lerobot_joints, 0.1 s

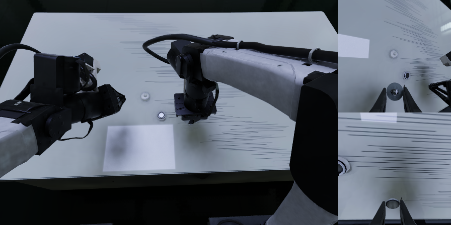R joints 25 110 78 -61 1 23, 308 -88 54, -4 -2 -100, 4 -100 2, 19. L joints -11 78 43 -14 17 -27, 339 112 120, 57 -41 -71, 0 -87 50, 23. Camera 64 0 561, 47 -4 -88, -5 -100 3
{"right_j1.pos": 25.1, "right_j2.pos": 110.3, "right_j3.pos": 78.2, "right_j4.pos": -61.0, "right_j5.pos": 0.8, "right_j6.pos": 22.9, "right_grip.pos": 20, "left_j1.pos": -11.3, "left_j2.pos": 78.1, "left_j3.pos": 43.0, "left_j4.pos": -13.6, "left_j5.pos": 17.3, "left_j6.pos": -27.1, "left_grip.pos": 25}

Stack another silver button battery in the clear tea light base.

{"right_j1.pos": 30.9, "right_j2.pos": 121.2, "right_j3.pos": 95.9, "right_j4.pos": -65.8, "right_j5.pos": 0.8, "right_j6.pos": 31.2, "right_grip.pos": 15, "left_j1.pos": -11.3, "left_j2.pos": 78.1, "left_j3.pos": 43.0, "left_j4.pos": -13.6, "left_j5.pos": 17.3, "left_j6.pos": -27.1, "left_grip.pos": 19}
